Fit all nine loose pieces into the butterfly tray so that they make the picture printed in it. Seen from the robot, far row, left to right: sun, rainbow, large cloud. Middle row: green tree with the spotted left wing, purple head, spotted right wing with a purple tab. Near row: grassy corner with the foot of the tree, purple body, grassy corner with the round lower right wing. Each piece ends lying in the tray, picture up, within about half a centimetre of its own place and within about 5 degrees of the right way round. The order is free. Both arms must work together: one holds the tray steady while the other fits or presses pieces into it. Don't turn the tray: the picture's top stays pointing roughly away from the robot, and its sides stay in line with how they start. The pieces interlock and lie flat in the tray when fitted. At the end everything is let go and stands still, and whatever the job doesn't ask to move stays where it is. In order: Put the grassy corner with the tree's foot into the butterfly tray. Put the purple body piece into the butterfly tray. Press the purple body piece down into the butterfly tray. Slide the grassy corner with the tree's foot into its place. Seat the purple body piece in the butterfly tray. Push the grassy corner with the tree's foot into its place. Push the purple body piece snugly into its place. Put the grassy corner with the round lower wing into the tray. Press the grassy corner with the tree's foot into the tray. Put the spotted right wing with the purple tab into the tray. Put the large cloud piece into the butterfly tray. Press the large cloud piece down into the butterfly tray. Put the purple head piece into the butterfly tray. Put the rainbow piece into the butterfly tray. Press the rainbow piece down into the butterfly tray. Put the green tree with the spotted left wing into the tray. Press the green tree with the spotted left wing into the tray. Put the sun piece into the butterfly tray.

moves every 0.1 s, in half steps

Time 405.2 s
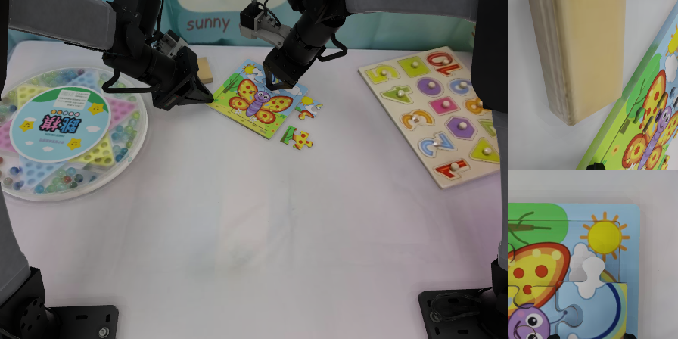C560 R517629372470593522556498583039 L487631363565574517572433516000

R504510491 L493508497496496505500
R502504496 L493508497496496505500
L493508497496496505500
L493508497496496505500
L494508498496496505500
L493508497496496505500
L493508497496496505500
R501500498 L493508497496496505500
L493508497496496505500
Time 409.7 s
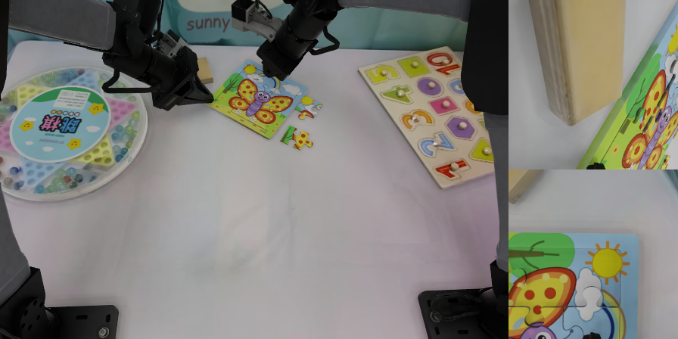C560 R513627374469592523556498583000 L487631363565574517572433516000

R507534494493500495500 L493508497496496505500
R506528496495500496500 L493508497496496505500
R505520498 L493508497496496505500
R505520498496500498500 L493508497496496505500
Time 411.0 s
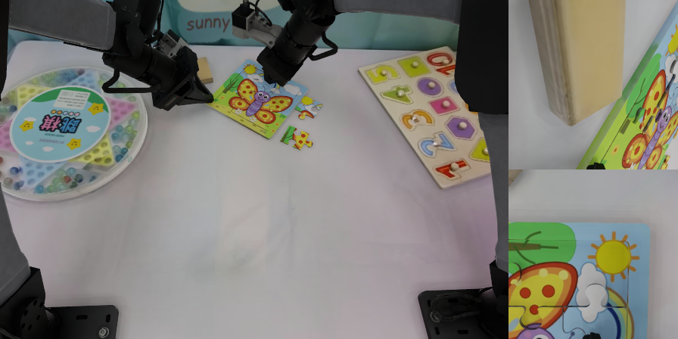C560 R514628373470593521556499583000 L487631363565574517572433516000

R517440490 L493510497496496505500
R522452488502500501500 L493508497496496505500
R526462485 L494508498496496505500
R529464482498500499500 L493508497496496505500
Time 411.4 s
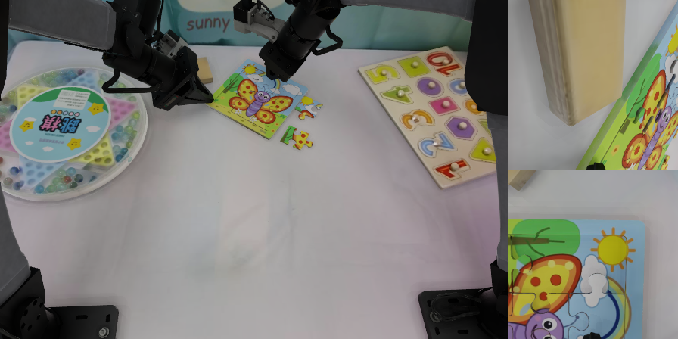C560 R515625372470593521556499583000 L487631363565574517572433516000

R531462482 L493508497496496505500
R529458486500500500500 L493508497496496505500
R525460486 L493508497496496505500
R519462490 L493508497496496505500
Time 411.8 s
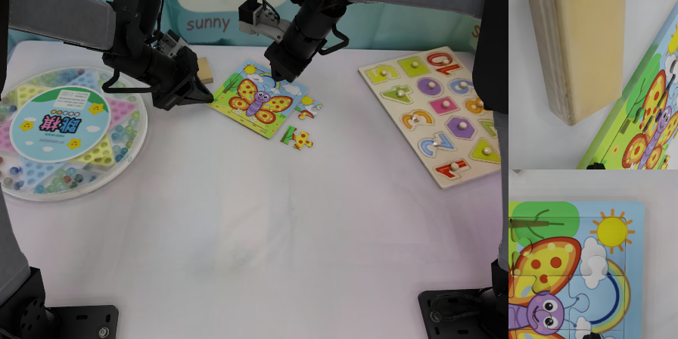C560 R517625371472594519556500583000 L487631363565574517572433516000

R514464493 L493508497496496505500
R514464493 L493508497496496505500
R513464495506498502500 L493508497496496505500
R513464495506498502500 L493510497496496505500
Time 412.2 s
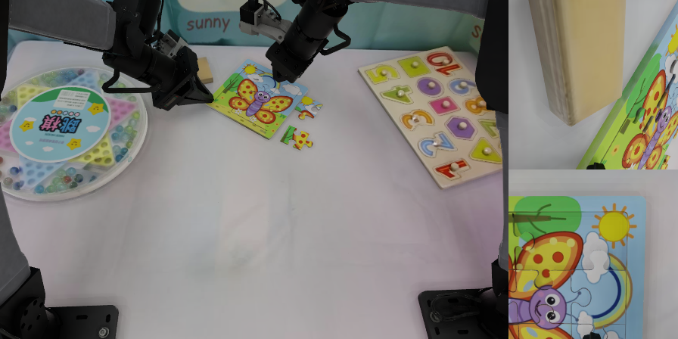C560 R518624370472594519557500582000 L487631363565574517572433516000

R510466497506498502500 L493508497496496505500
R506478500 L493508497496496505500
R503494499 L493508497496496505500
R502508496 L493508497496496505500
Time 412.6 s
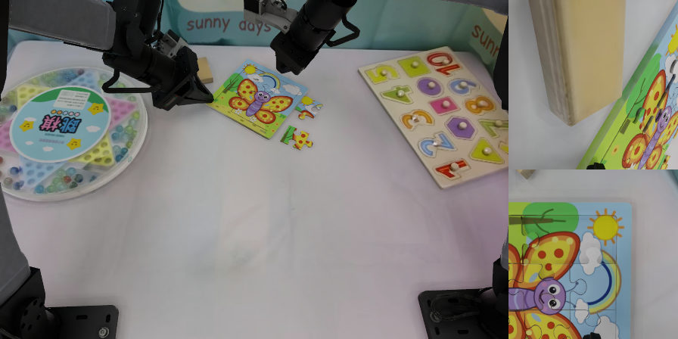C560 R519619370471593522556498583000 L487631363565574517572433516000

R502510496 L493508497496496505500
R501508498 L493508497496496505500
R500506500 L493508497496496505500
R498504499 L493508497496496505500
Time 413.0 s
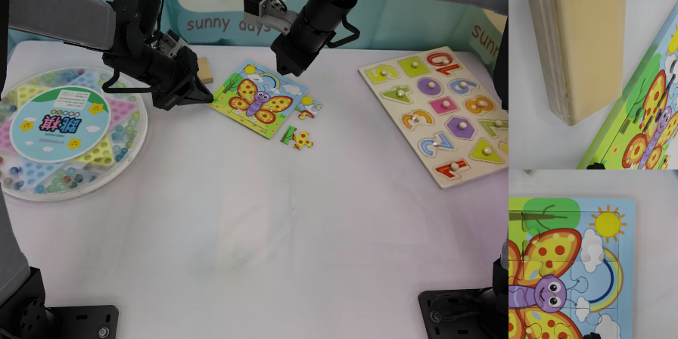C560 R519619370471593521556498583000 L487631363565574517572433516000

R498504499 L494508498496496505500
R498504499 L493508497496496505500
R498504499 L493508497496496505500
L493510497496496505500
L493508497496496505500
L493508497496496505500
L493508497496496505500
L494508498496496505500
R506504479497498501540 L493508497496496505500
R514502456497496501540 L493510497496496505500
R519496432499494502534 L493508497496496505500
R513470432508492507511 L493508497496496505500
